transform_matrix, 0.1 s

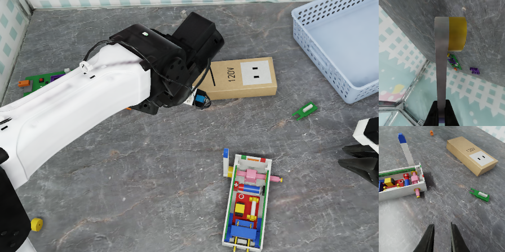R 260 -209 103, 39 75 -53, 90 -44 4, 21. L 375 180 189, 54 54 -65, -84 29 -46, 8. Camera -1 5 713, 47 11 -88, 6 -99 -9
right matrix: 0.200 0.899 0.390 0.260 0.495 -0.436 0.752 -0.209 0.846 0.043 -0.532 0.103; gripper: 0.021
left matrix: 0.055 -0.840 0.539 0.375 -0.791 0.293 0.537 0.180 -0.609 -0.456 -0.648 0.189; gripper: 0.008

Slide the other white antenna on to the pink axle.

right matrix: 0.241 0.896 0.374 0.260 0.496 -0.445 0.746 -0.218 0.834 0.005 -0.551 0.112; gripper: 0.022
left matrix: 0.004 -0.780 0.626 0.379 -0.706 0.441 0.554 0.153 -0.709 -0.444 -0.549 0.203; gripper: 0.000
